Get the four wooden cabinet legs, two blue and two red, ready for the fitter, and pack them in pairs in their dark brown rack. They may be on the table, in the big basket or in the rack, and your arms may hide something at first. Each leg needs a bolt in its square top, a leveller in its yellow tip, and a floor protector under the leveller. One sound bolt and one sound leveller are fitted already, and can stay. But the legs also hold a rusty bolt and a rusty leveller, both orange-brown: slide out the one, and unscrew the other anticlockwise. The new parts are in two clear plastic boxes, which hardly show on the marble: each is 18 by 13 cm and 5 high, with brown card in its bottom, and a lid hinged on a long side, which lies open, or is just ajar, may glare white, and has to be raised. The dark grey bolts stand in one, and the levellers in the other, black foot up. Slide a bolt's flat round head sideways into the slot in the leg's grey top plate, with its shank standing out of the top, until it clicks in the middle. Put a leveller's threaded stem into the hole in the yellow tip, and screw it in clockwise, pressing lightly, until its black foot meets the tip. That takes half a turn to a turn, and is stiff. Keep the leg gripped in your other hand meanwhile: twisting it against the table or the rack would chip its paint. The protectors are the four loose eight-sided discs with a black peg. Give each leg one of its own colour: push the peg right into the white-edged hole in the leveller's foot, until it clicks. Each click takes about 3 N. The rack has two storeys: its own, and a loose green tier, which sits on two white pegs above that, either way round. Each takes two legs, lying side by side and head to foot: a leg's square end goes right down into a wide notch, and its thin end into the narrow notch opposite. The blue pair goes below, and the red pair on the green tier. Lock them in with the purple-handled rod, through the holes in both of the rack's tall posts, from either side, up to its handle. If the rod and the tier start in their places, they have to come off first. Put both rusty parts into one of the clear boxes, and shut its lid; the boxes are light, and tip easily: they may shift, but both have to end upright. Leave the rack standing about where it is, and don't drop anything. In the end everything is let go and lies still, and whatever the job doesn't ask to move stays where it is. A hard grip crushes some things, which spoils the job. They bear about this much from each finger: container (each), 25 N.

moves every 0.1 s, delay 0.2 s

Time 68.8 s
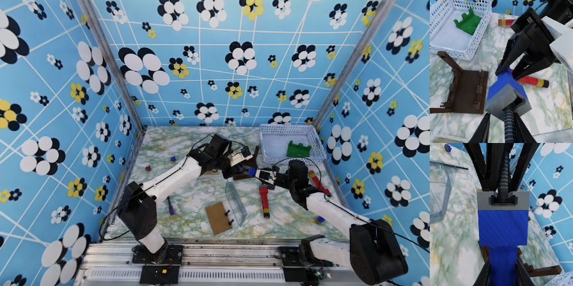C550 R546684358421534550527446580026 L531673355574565516522500402024

R504504505500503499490 L502496499
R504504504499503499490 L498492498
R504504504499503499490 L493488497
R504504504499503499490 L482479494
R504505503 L472469491
R503507502498502499490 L475467491
R503508501497502499490 L475464490503503500500
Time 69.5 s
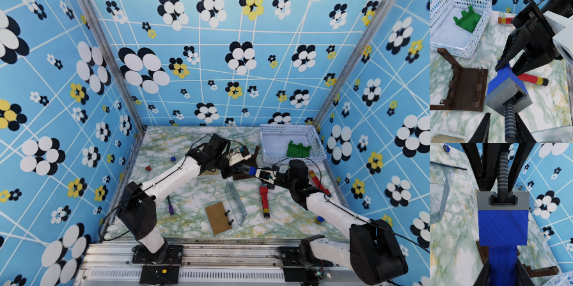C550 R546683359421533551527444578026 L527672355572567516524498403024

R503508501497502499490 L477466486502505503500
R505507500497503499490 L474479490501506511507
R508505500497504499490 L469491494501505517507
R514501500498505499490 L467507500500504521509
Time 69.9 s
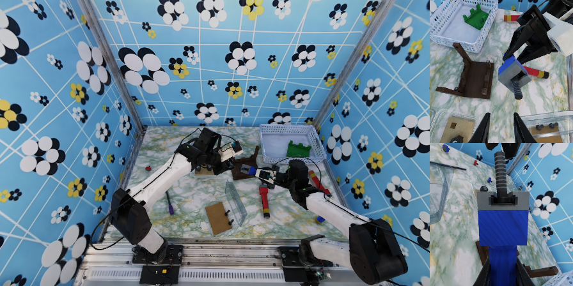C550 R546683359421533551527445579026 L518664356569570519525501403027

R519498500498507499490 L466525506497504525506
R517497499498506499490 L472529505496503521500
R516496498498506499490 L473529506496504520506
R516498498498506499490 L473525507497504518505
